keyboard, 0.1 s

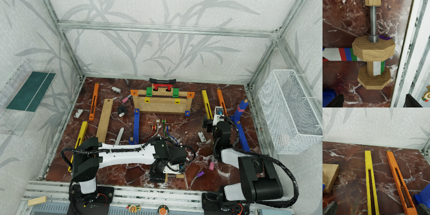R 288 836 526, 12 29 95, 99 -10 -9, 92. L -17 878 251, -7 100 1, -2 1 -100, 72. Camera 967, 0 82 57, 100 0 0

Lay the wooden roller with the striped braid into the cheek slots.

L> d1 f1
